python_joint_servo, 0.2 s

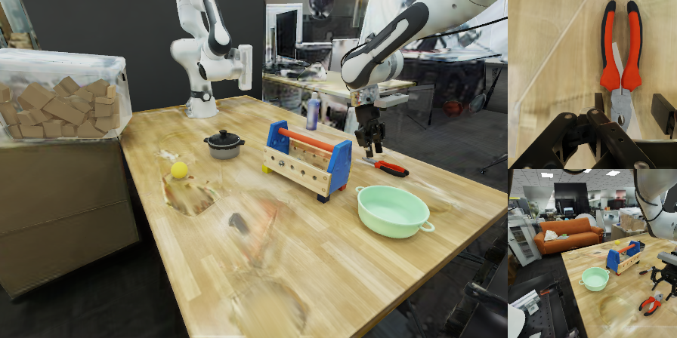R joints -16 54 -2 -78 -3 109 -15, 582 -215 44, -40 2 -91, 5 100 0, 51. Camera 217 594 426, 69 -53 -49, -61 -79 -1
arm.servo_j([-0.280, 0.938, -0.043, -1.365, -0.058, 1.900, -0.255])
arm.gripper.move(0.051)

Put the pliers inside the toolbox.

arm.servo_j([-0.286, 0.981, -0.039, -1.350, -0.052, 1.956, -0.257])
